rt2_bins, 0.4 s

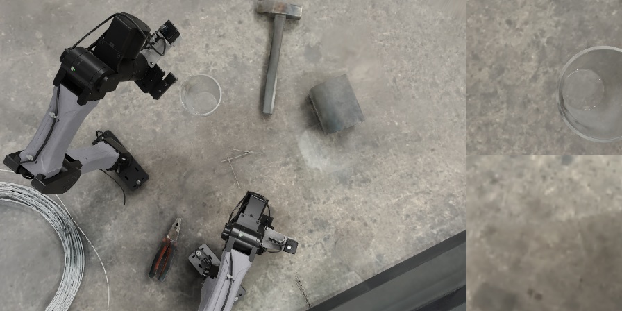R 205 -217 106, 25 -41 -88, -85 -52 -1, 6. L 274 273 313, 45 1 -89, 0 -100 0, 92. Camera 241 -27 1134, 3 4 -100, 76 -65 0

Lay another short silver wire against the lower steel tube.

0 133 165 129 128 128 151 239 128 128 128 128 128 128 0
